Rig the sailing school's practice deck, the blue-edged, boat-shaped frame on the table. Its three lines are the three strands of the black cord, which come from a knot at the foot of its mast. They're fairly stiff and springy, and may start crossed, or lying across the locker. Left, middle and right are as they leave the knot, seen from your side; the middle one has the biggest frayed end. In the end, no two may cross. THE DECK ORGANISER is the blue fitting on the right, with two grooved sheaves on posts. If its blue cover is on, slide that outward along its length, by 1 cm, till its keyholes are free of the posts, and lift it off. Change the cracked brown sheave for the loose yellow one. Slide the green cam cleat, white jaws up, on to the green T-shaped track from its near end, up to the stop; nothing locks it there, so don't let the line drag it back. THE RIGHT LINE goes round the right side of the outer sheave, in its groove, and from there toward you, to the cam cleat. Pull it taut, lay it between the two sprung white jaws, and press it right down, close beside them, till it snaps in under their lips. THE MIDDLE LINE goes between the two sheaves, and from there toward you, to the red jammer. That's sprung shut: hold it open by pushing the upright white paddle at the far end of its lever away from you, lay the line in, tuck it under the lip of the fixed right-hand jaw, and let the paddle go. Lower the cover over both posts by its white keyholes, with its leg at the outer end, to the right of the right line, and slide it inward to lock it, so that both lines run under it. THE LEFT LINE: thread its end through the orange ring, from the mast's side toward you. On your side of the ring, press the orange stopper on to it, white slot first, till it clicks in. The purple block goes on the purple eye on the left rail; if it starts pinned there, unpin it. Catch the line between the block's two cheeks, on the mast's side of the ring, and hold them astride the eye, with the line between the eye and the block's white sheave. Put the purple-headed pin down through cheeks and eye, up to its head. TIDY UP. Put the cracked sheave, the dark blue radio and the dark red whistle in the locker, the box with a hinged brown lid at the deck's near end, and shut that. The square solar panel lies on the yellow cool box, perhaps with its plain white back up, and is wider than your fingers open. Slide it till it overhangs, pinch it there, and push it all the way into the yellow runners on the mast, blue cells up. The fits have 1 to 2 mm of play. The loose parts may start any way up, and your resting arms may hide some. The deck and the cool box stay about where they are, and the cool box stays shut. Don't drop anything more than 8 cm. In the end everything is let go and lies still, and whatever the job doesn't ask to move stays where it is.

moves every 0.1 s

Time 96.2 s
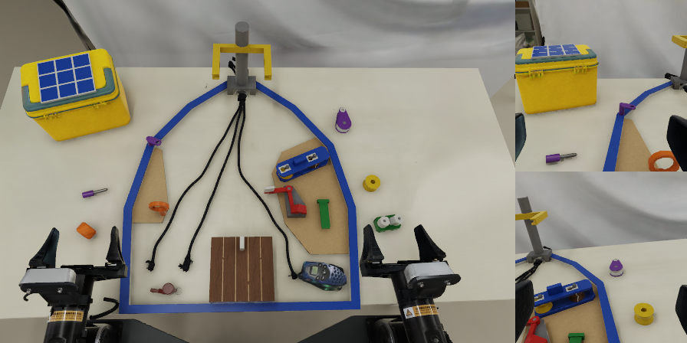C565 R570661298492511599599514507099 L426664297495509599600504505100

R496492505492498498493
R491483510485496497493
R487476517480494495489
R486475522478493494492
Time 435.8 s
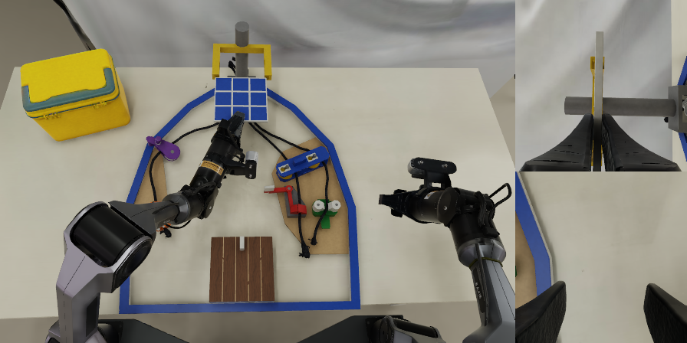C565 R588679316506593535598501483054 L496672367539498592500600502005

L500500504
L500500504
L500500506
L500500507
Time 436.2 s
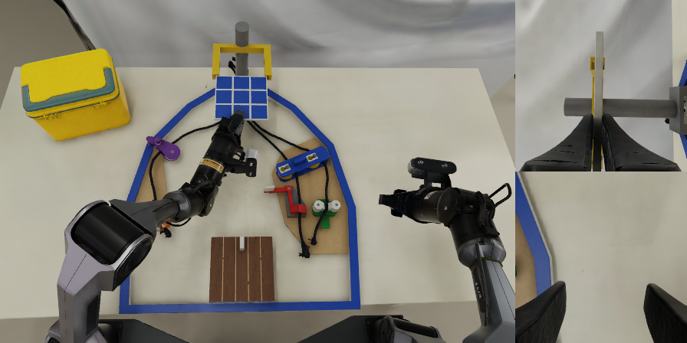C565 R588679316506593535598501483054 L497672368539498592500600502005

L499500506
L499501504
L499500502
hold
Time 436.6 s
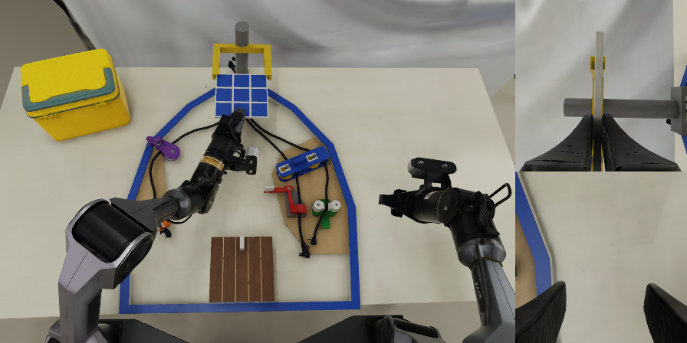C565 R588679316506593535598501483054 L497672369539498592500600502005

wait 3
L499500505
L500499508
L501499511
L502499512
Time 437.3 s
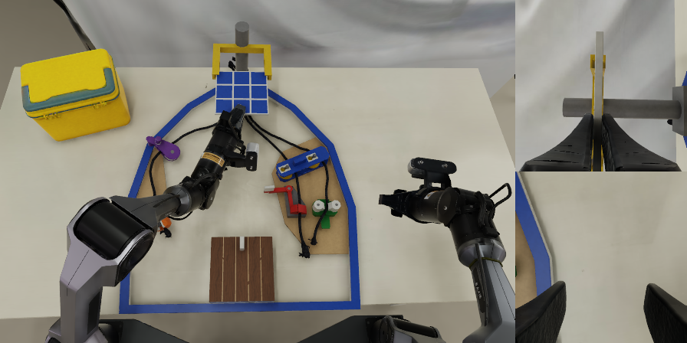C565 R588679316506593535598501483054 L497672371539498592500600502005

L501498517
L501498521
L501499524
L501499524
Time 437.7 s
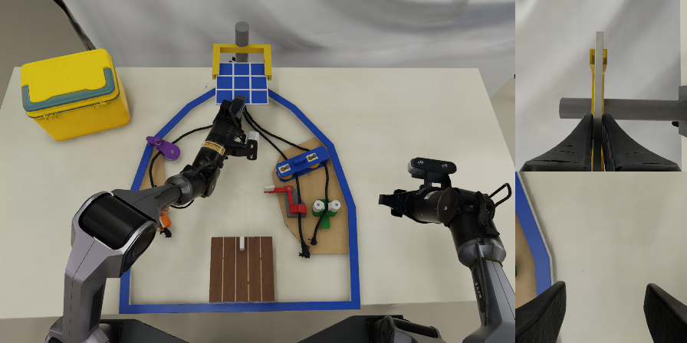C565 R588679316506593535598501483054 L497671379539499592500600502005

L501499516
L501499514
L501499513
L501499514
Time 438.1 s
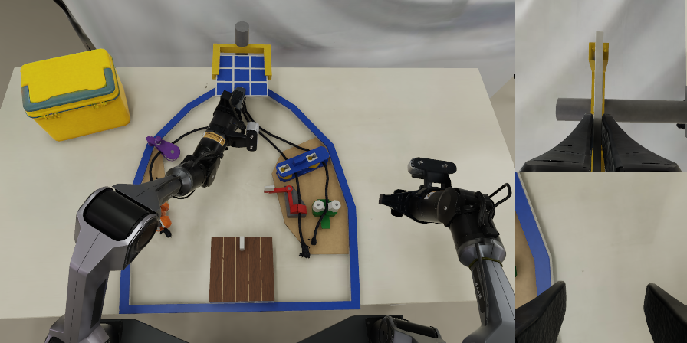C565 R588679316506593535598501483054 L497671384539499592500600502005

L501500510
L501499509
L501499508
L501500506
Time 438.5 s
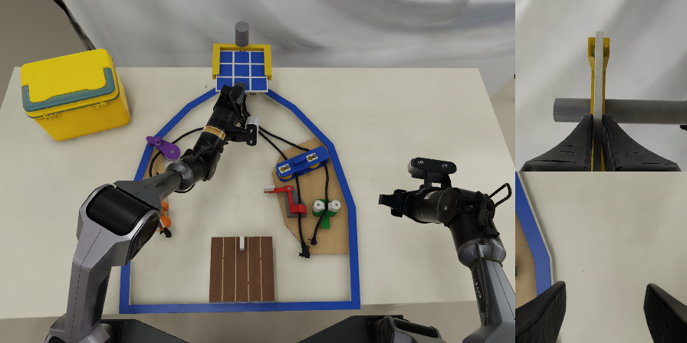C565 R588679316506593535598501483054 L497671388539499592500600501005

L501500506
L501500507
L501499506
L500499505
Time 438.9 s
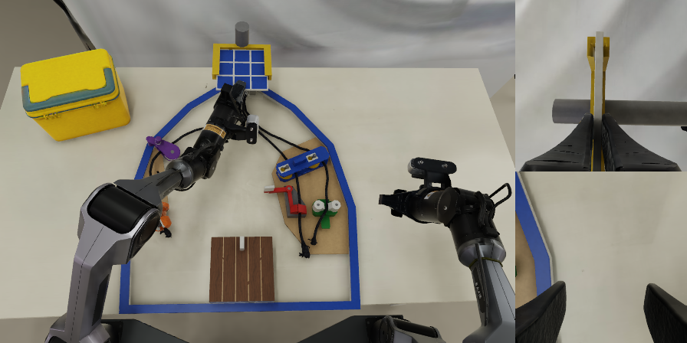C565 R588679316506593535598501483054 L497671389539499592500600502005

L501499505
L500499505
L500499505
L500499505
L500499505
L500499505
L500499505
L500499505
L501499505
L501499505
L500499505
L500499505
L500499505
L500499505
L500499505500500500537
L500499505500500500537
L500501503500500500527
L501505499499500501507
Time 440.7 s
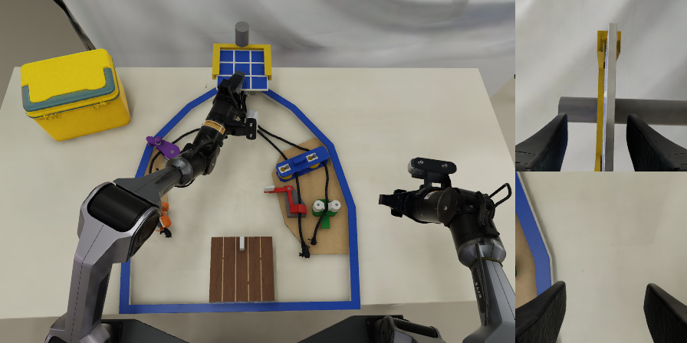C565 R588679316506593535598501483054 L496670391539497592500600503041

L502506498
L502504498
L502503498
L502502498
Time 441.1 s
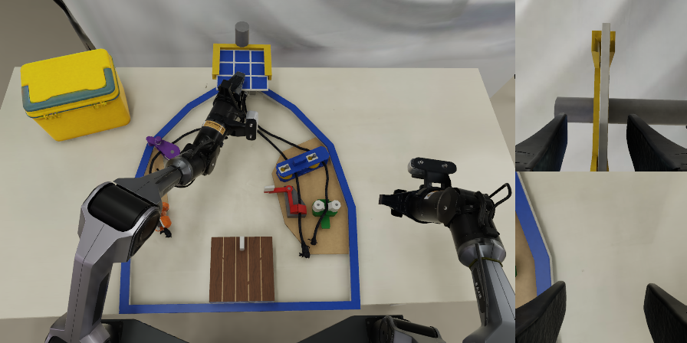C565 R588679316506593535598501483054 L496670391539498592500600502041

L501502499
L501502499
L501502499
hold
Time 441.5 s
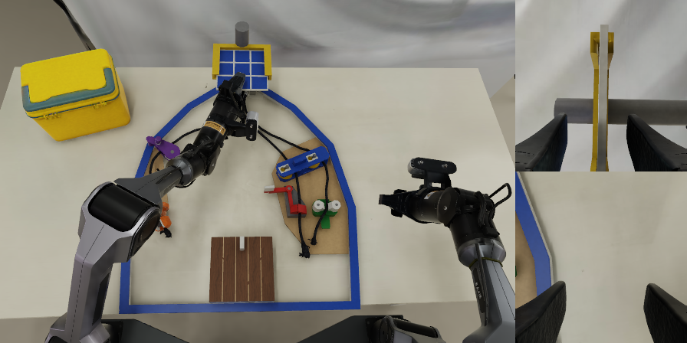C565 R588679316506593535598501483054 L497671390539498592499600502041

hold
hold
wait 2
L495500489
L490501479
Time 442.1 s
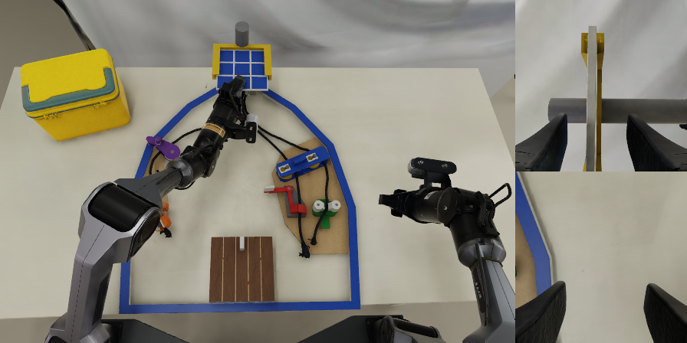C565 R588679316506593535598501483054 L496674388539501592498600500041

L487497471
L486488469503500498500
L478484471500499495500
L471487472496497492500
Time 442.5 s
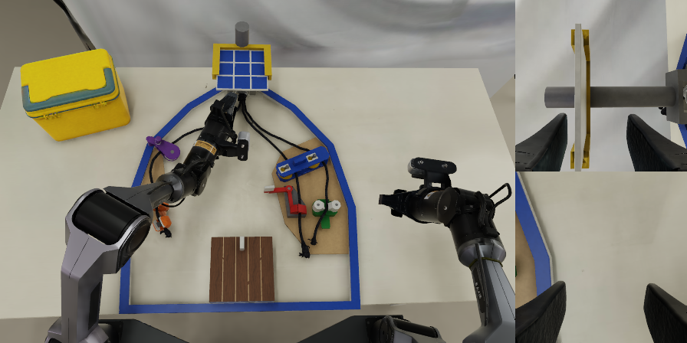C565 R588679316506593535598501483054 L492675379539503592497600498041

L477487482497498493500
L473488493493496490500
L466489501489494488500
L460492502485492486500
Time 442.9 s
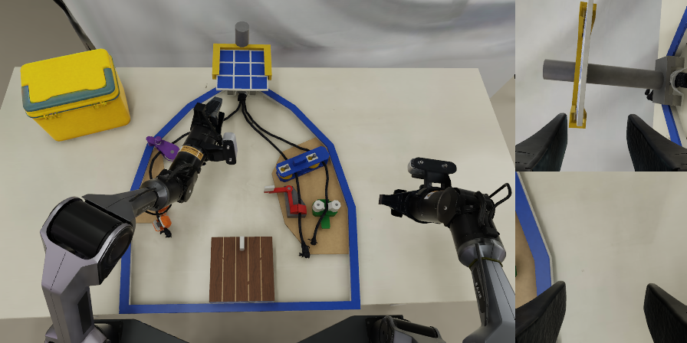C565 R588679316506593535598501483054 L482674374534510593508599486041

L459496501482491486500
L460498499482491486500
L461499497482491486500
L460499495483490486500
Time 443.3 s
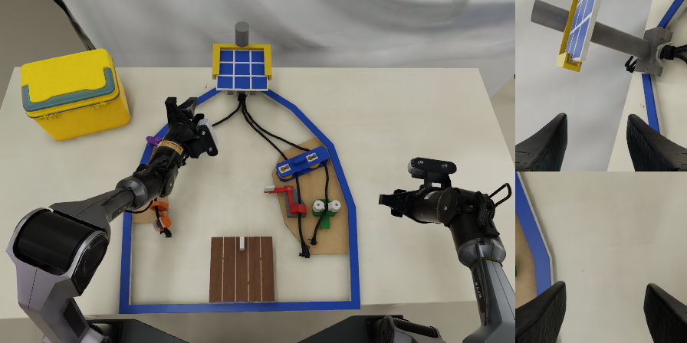C565 R588679316506593535598501483054 L469675373527525593526591468041

L461499493483489487500
L461499491484488487500
L462499489484488487500
L461500487484487486500
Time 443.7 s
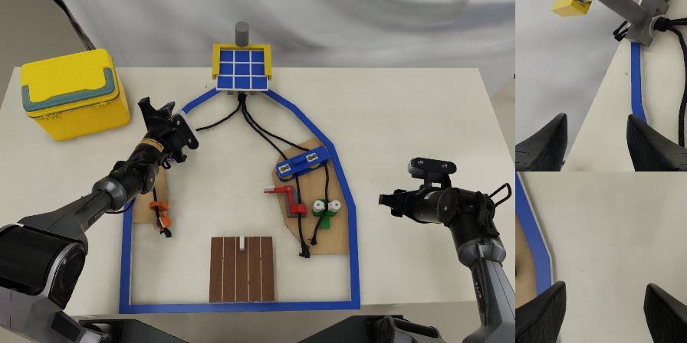C565 R588679316506593535598501483054 L458676370519539590543579457041

L462500485484486486500
L463500483485486486500
L464500482486486487500
L464500480486485487500
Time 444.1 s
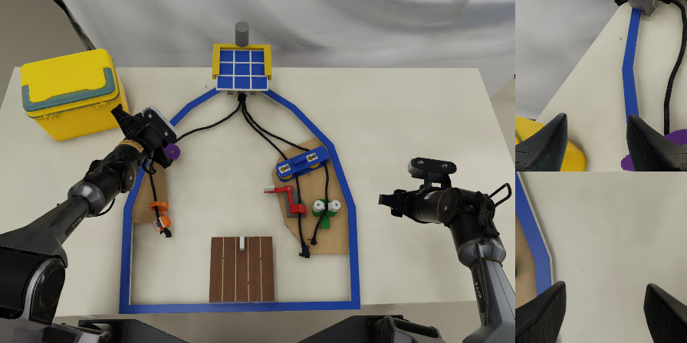C565 R588679316506593535598501483054 L448678365513551585560565453041

L464500478486485488500
L465500476486484488500
L466500475487483488500
L468500473487482488500
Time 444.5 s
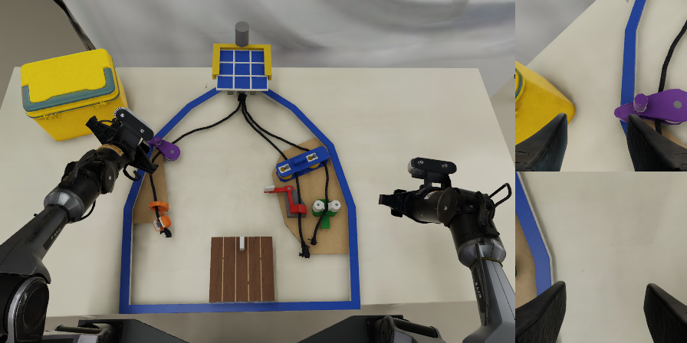C565 R588679316506593535598501483054 L436679356505564577577546456041

L469499471487482488500
L470499469488482489500
L470499468488482489500
L472500467488480488500
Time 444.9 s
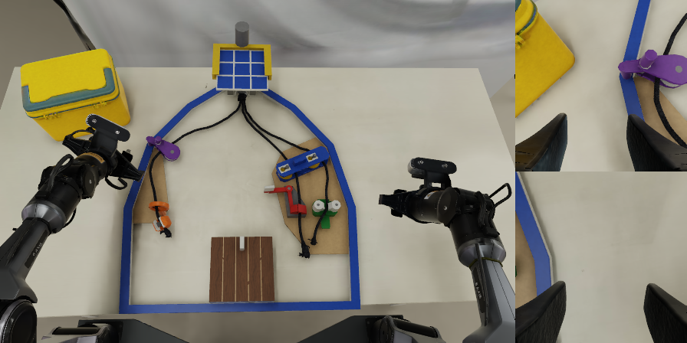C565 R588679316506593535598501483054 L427679346500574567589530467041

L473500466488480489500
L475500465489480489500
L476500464489480490500
L478499463489480491500
